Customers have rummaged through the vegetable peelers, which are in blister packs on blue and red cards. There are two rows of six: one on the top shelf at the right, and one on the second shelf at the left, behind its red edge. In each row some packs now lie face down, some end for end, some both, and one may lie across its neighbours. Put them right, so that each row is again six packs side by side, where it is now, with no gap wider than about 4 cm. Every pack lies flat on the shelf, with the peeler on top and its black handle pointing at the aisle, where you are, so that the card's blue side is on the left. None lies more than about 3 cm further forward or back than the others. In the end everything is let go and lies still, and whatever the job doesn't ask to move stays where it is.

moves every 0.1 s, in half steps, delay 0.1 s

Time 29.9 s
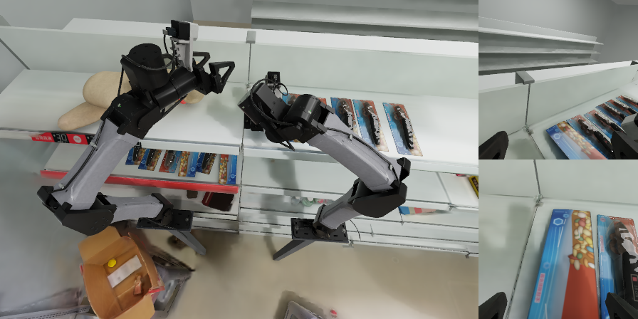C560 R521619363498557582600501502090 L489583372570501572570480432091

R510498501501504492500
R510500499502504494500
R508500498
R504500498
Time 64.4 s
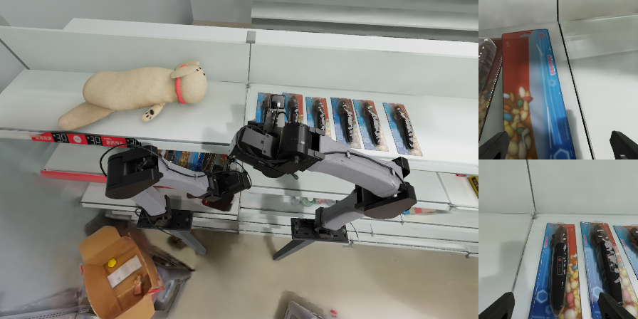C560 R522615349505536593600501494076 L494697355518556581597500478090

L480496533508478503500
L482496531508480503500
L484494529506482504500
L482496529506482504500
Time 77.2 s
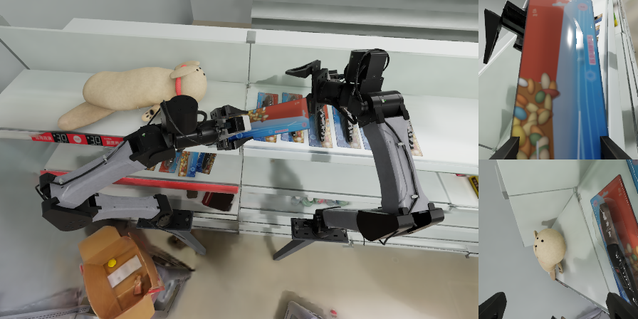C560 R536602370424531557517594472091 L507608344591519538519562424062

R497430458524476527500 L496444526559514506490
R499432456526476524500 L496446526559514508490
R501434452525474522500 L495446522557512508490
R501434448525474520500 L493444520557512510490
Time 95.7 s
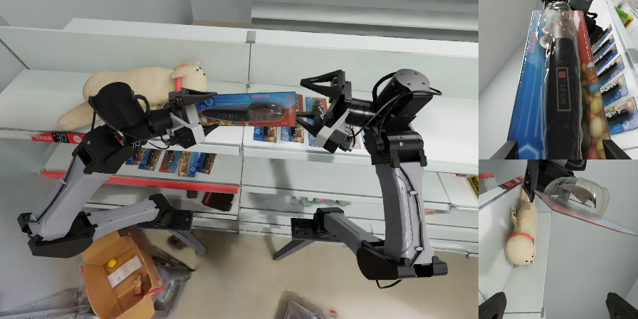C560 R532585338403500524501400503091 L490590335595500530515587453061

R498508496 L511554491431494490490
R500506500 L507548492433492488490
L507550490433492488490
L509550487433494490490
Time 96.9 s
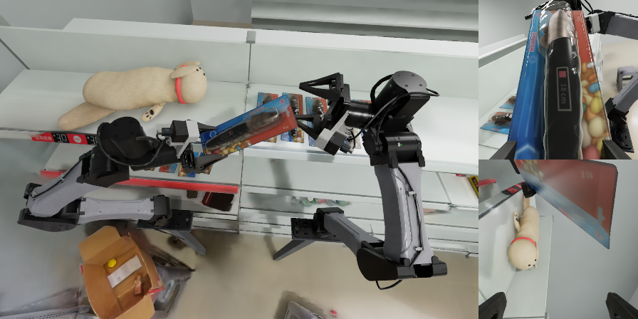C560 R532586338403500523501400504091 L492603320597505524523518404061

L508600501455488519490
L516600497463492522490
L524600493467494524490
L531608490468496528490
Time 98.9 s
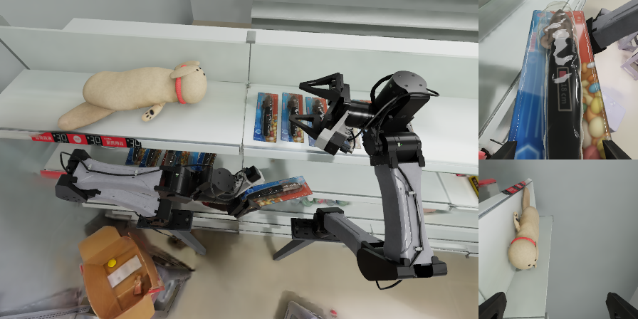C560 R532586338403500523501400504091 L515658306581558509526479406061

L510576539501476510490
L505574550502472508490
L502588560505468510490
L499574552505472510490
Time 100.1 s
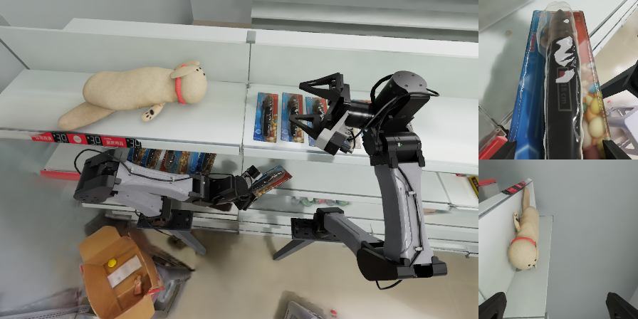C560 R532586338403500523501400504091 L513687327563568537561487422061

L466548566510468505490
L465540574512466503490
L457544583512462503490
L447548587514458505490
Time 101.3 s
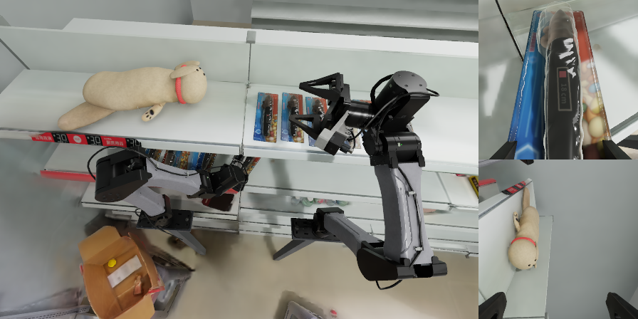C560 R532586338403500523501400504091 L503696350544563564585493448061

L460524529508480507490
L460524527506482508490
L460524527506482508490
L459524525506482508490
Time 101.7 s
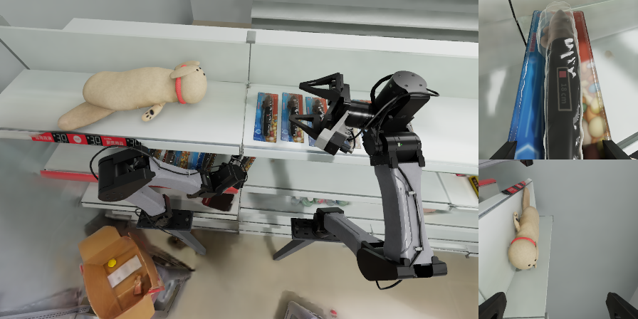C560 R532586338403500523501400504091 L501696354541561568588493453061

L465524520504486508490
L467524514505488510490
L469522510505490510490
L470524508503490510490
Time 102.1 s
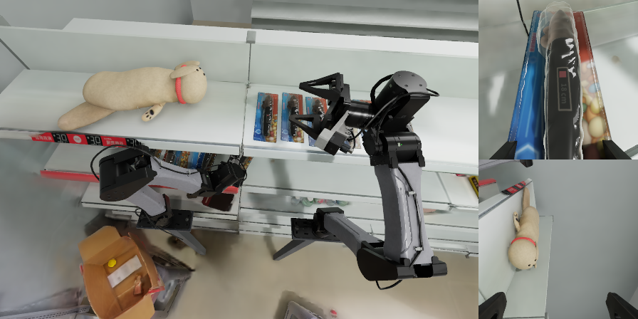C560 R532586338403500523501400504091 L501697355539560570589493455061

L470524508503490510490
L470524508503492510490
L474520506502492508490
L482510505502494504490
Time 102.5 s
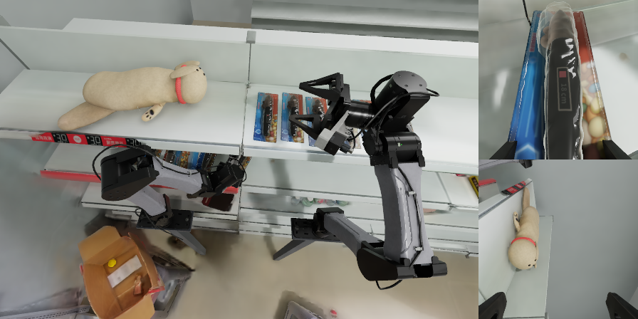C560 R532586338403500523501400504091 L498699356535561571591497458061

L494502504
hold
hold
hold
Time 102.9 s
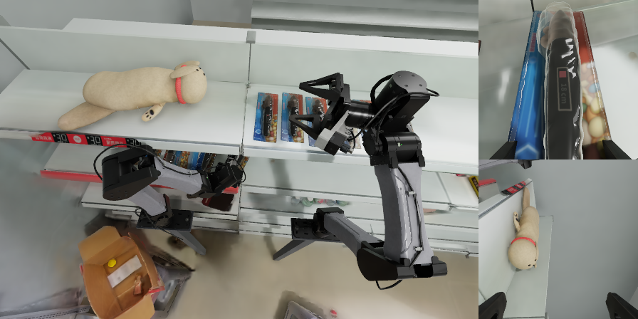C560 R532586338403500523501400504091 L497699356534560572591497459061

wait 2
L479502523504488500490
L461502549510474497490
L461502549510472497490
L459494553514468495490
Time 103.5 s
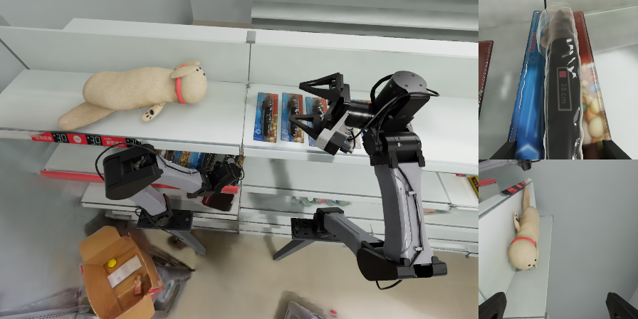C560 R532586338403500523501400504091 L493700360528559576594498466061

L461486551515468491490
L465484548515472491490
L476488532512482493490
L491488515508494496490
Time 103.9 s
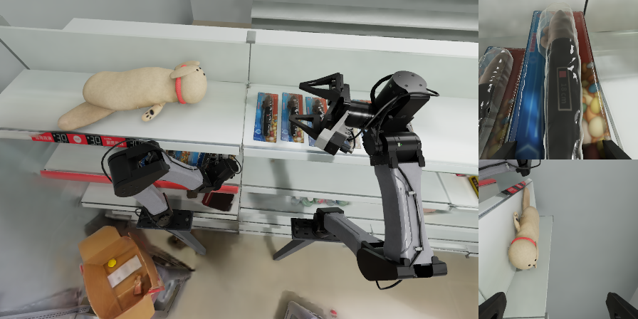C560 R532586338403500523501400504091 L486700369516553583598497482061

L500508504500498500490
L500524498494500502490
L502530496490502503490
L504526496490502501490
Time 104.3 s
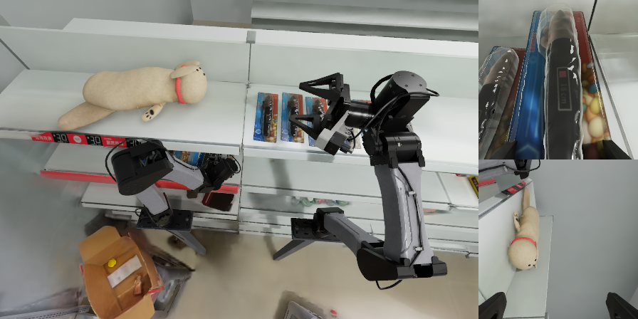C560 R532586338403500523501400504091 L485703369514554583599499484061

L508522496490502499490
L510524493488504499490
L512524493488504499490
L512516495490504499490
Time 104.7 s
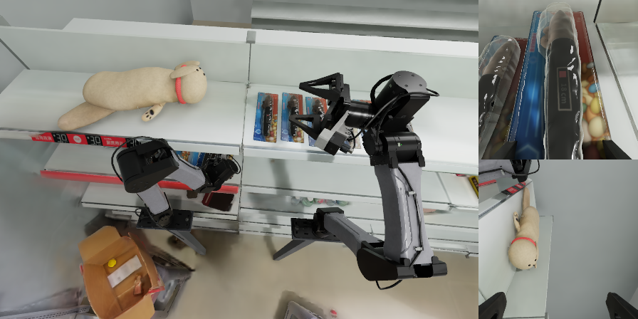C560 R532586338403500523501400504091 L484706369513557581599499485061

L512516493490506499490
L514516493490506499490
L512518493490506499490
L512514493490504499490
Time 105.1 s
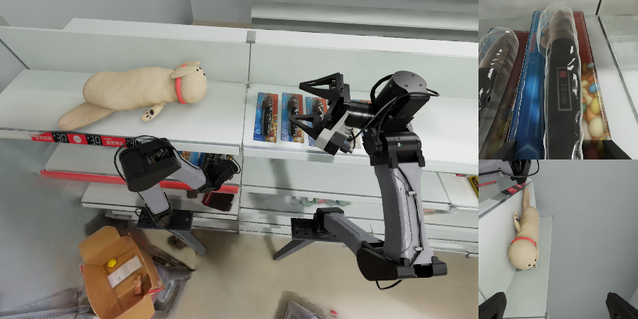C560 R532586338403500523501400504091 L484708368513558580599499485061

L514508495492504499490
L514504497494504498490
L514504497494504498490
L514504497494504498490
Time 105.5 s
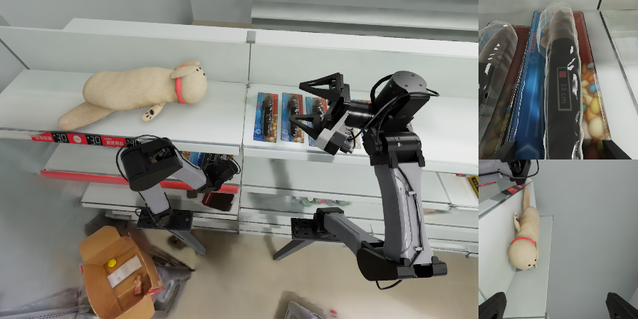C560 R532586338403500523501400504091 L484709368513559579599499485061

L514504497494504498490
L512502497
L508502498
L502504498
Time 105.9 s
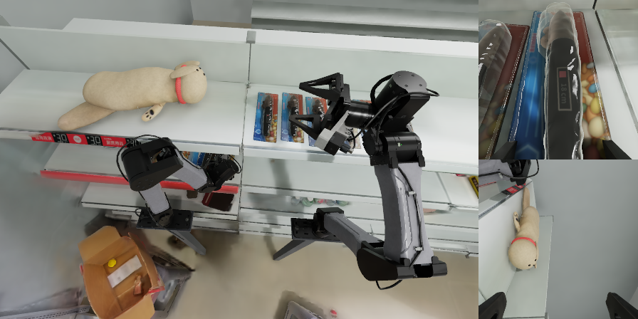C560 R532586338403500523501400504091 L486709368515561578599497483061

L498502498
hold
hold
hold
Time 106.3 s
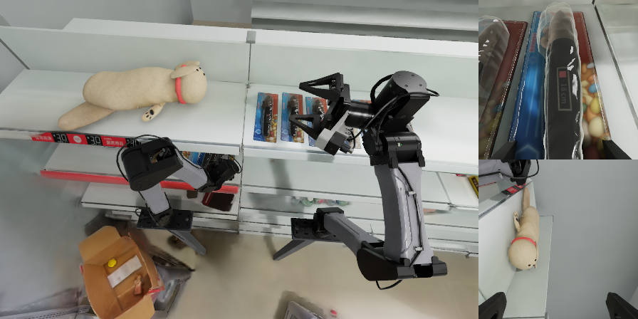C560 R532586338403500523501400504091 L486709367515562577599498483061

hold
hold
L500498502502500500516
L500498502502500500516
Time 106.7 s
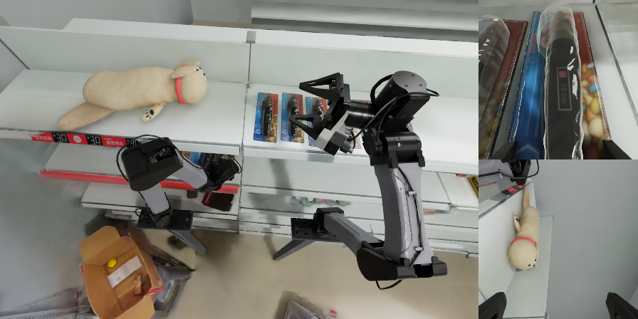C560 R532586338403500523501400504091 L486709367515562577599498483062

L500498500502500500515
L500498500
hold
hold
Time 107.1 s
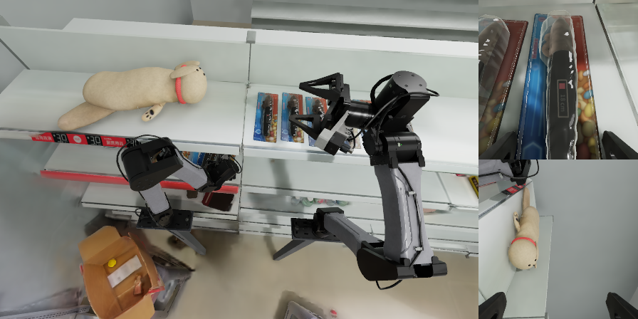C560 R532586338403500523501400504091 L486709367514562577599498483076

L500474496508500499500
L499448490514500497500
L497426484520500497500
L493416478522500497500
L461448460510506505483
L432482444499512514482
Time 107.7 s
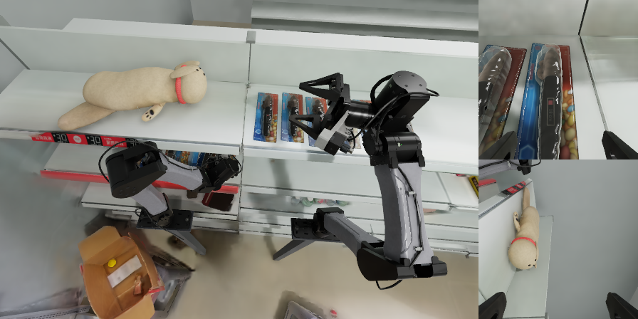C560 R532586338403500523501400504091 L488697366520553583598492482073

L420506439493514520489
L420518437487522523500
L420526437482530525500
L439532450481526523500
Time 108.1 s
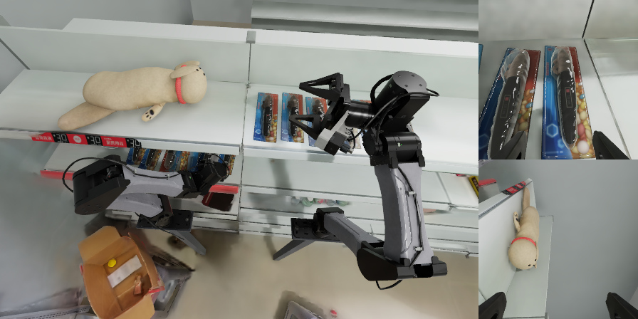C560 R532586338403500523501400504091 L478692359523552582597493477059

L440538446475528522500
L440548440469532520500
L433536430465534512500
L439514426464534504500
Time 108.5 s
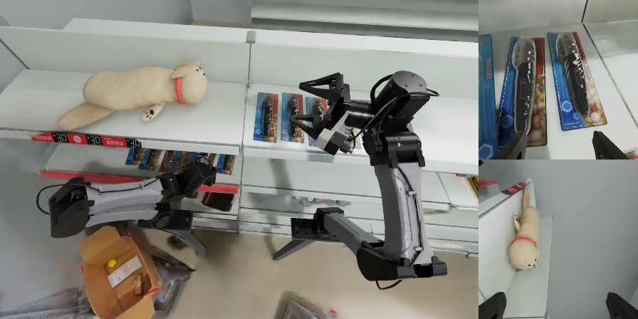C560 R532586338403500523501400504091 L470691354531557576594492468059

L439522418456528505500
L434528412448522503500
L432526438458504499500
L429522462471492492500
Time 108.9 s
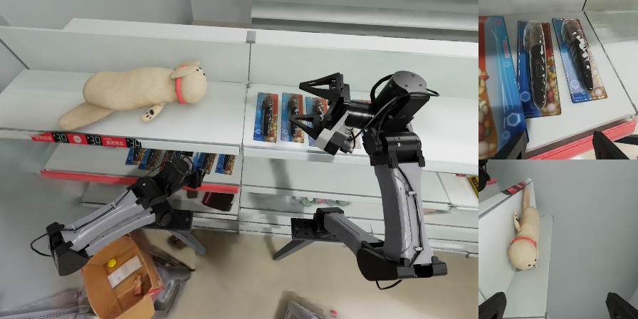C560 R532586338403500523501400504091 L459688348537564567593483466059

L433518484485482491500
L438510498495476490500
L442510502498476494500
L440510506498474496500
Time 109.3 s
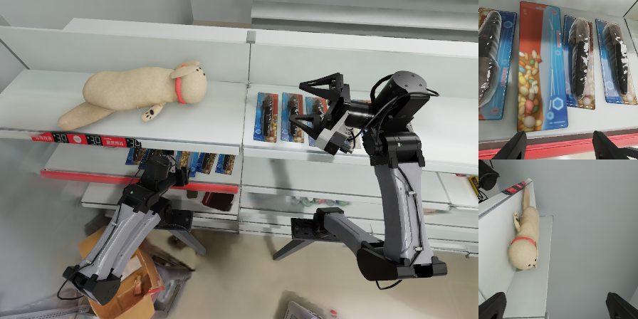C560 R532586338403500523501400504091 L442689349522566572597477491059

L436514504496472498500
L436514502496472498500
L464514498496486498500
L464518500496488496500
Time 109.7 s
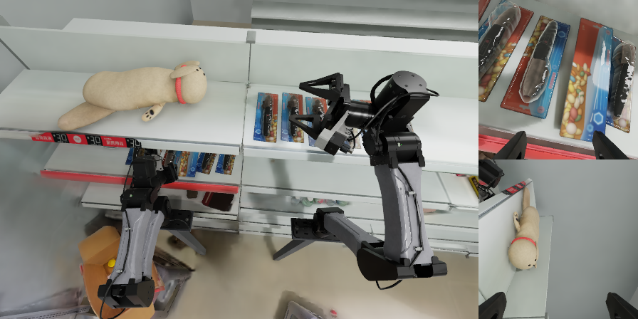C560 R532586338403500523501400504091 L428689351503566575596478515059

L458518503496488496500
L458516505496488496500
L457510521508500498500
L458504537518510499500
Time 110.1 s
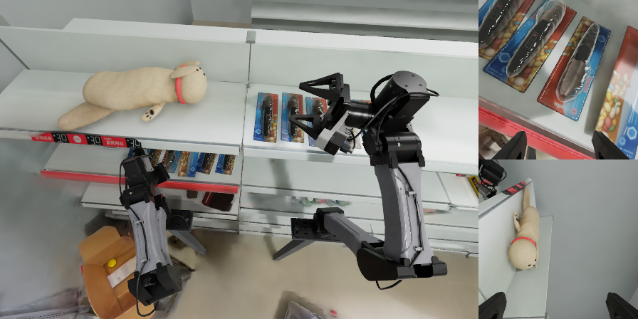C560 R532586338403500523501400504091 L418691350492570571592479532059

L464500538520512499500
L483492555532530506500
L497482574545544513500
L515490577547552513500
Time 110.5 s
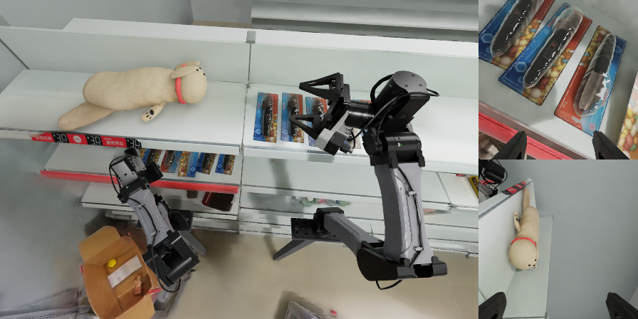C560 R532586338403500523501400504091 L410694354492566575592476531059

L533494576547558515500
L550488569541558519500
L554482559535552522500
L553478549529544522500
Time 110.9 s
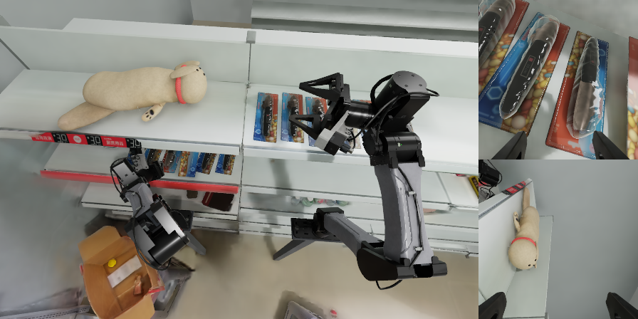C560 R532586338403500523501400504091 L414698362507558581597477508059

L544484537523534517500
L538494524517528513500
L531498518511520513500
L527498516509516517500
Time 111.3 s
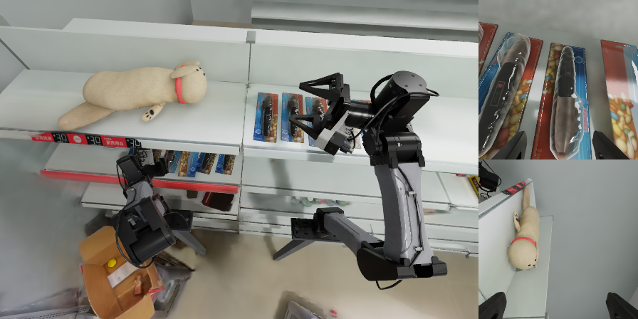C560 R532586338403500523501400504091 L418697366513553584598483496059

L527500516507514522500
L521504513504510524500
L517506511502506524500
L510506507503504518500
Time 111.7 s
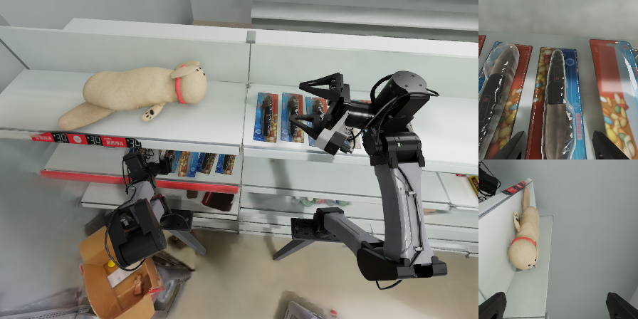C560 R532586338403500523501400504091 L421697369513554583599492490059

L504504504503502512500
L502502502504502508500
L506502500504504504500
L510504499504506504500
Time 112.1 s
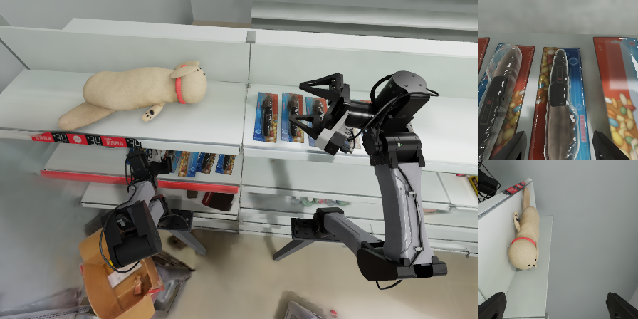C560 R532586338403500523501400504091 L421697370509555583600497491059

L512502499504508502500
L512502499502506502500
L508498501
L508500499
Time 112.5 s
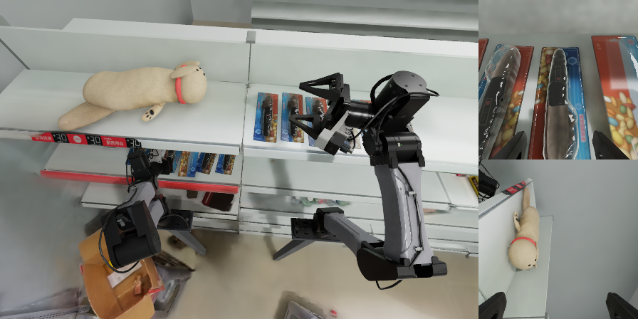C560 R532586338403500523501400504091 L422697370510554584599499489059

L504502500
hold
hold
hold
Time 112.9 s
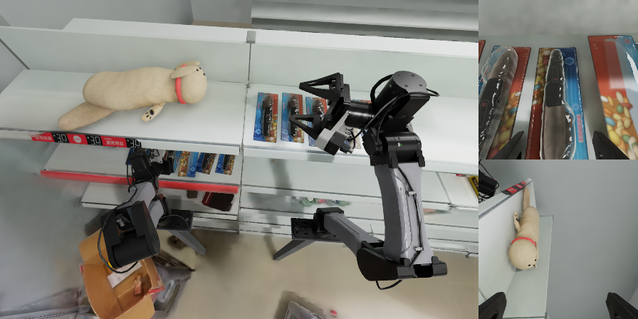C560 R532586338403500523501400504091 L422698370510554584599499489059

hold
L500520504492500501500
L501536508486500501500
L499536510486500501500
L493528512490498505500
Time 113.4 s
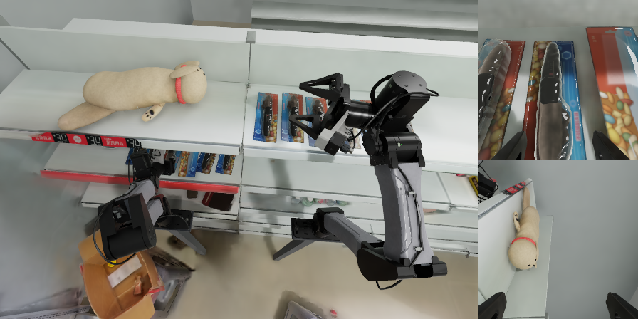C560 R532586338403500523501400504091 L424704369513561578599495487059

L489510519498496506500
L489506521499496508500
L489506519498496506500
L489502519500496506500
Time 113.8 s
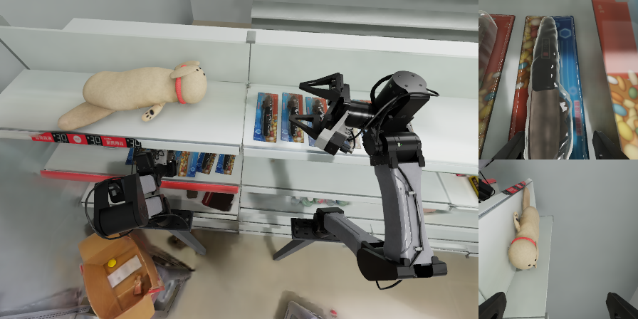C560 R532586338403500523501400504091 L424709369513565575599496487059

L489500521500496506500
L489502519500496506500
L489506515496496504500
L491506511496496502500
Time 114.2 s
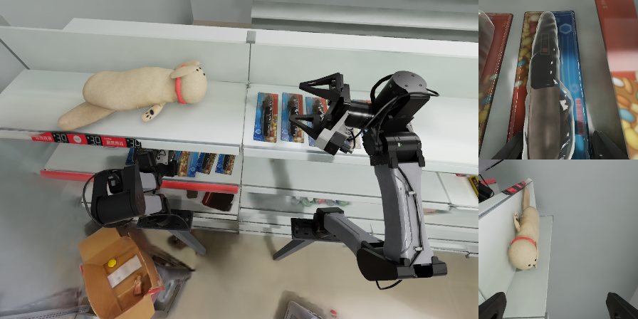C560 R532586338403500523501400504091 L424709371512565575599498486059

L492506504494496502500
L492504502496496500500
L492504501494496500500
L492504501494496500500
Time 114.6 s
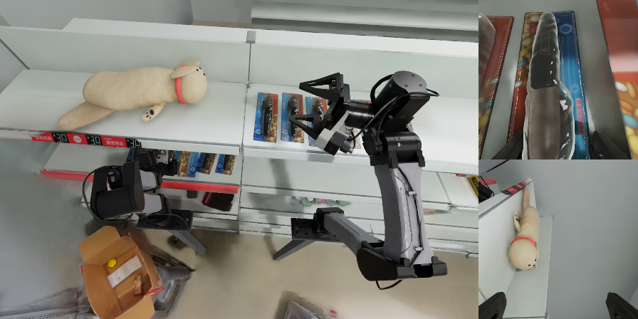C560 R532586338403500523501400504091 L424709372511565575599499486059

L492504501494496500500
L492504501496496500500
L494504498
L496504498
L498504498
